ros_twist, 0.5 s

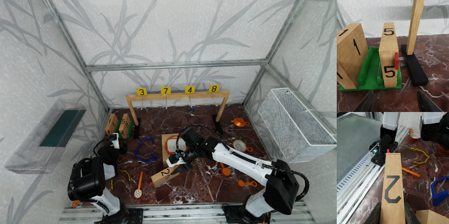R 167 52 189, -36 76 -54, 90 44 2, 28. L 396 370 79, 96 -8 -28, -8 -100 1, 59. Camera -54 50 869, 65 1 -76, -2 -100 -3

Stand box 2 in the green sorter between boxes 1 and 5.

right_twist: {linear: {x: 0.045, y: 0.006, z: 0.075}, angular: {x: -0.07, y: -0.26, z: 0.10}}
right_gripper: {position: 0.000}
left_twist: {linear: {x: -0.080, y: -0.065, z: 0.033}, angular: {x: 0.08, y: -0.04, z: -0.28}}
left_gripper: {position: 0.060}
